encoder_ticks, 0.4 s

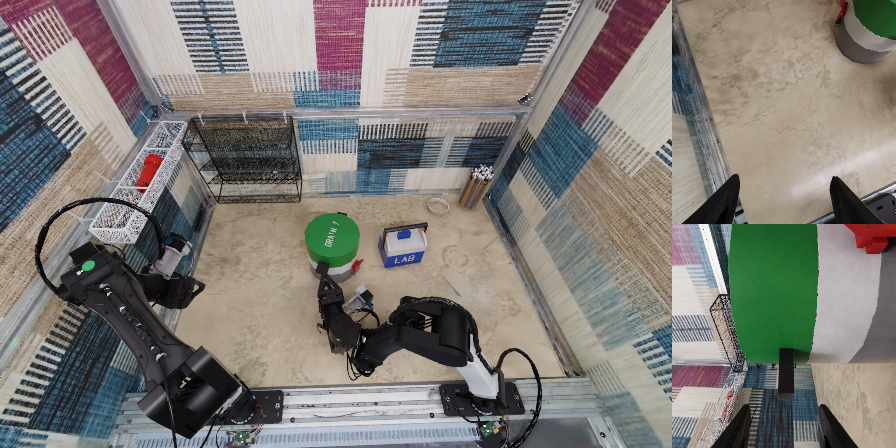R joints 71 124 53 75 59 88, 289 89 127, 98 21 1, 0 2 -100, 47. L joints 48 74 84 -88 34 66, 223 408 263, 52 -24 -82, -39 -92 2, 67. Camera -113 60 882, 63 -1 -78, -3 -100 -1
2860,3463,2649,2898,2718,3051,47,2591,2890,3007,1051,2436,2803,67

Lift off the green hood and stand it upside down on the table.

2860,3464,2649,2898,2716,3052,46,2581,2862,2985,1048,2430,2813,68
